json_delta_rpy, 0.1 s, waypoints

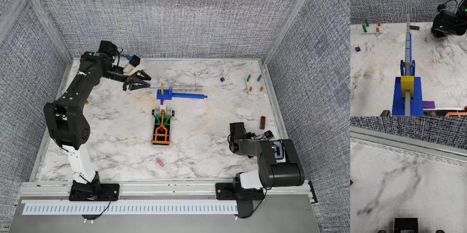R 207 -432 18, 25 -81 -53, -95 -30 0, 42. L 380 78 264, -4 -93 -36, -100 5 -1, 32. Camera -144 -15 923, 48 -2 -87, -1 -100 2

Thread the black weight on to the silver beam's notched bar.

{"right": {"position": {"x": 2.5, "y": 1.3, "z": -5.0}, "rotation": {"roll": 0.7, "pitch": 0.0, "yaw": 0.6}}, "left": {"position": {"x": -0.2, "y": -0.1, "z": 0.2}, "rotation": {"roll": -0.1, "pitch": 0.1, "yaw": -0.7}}}
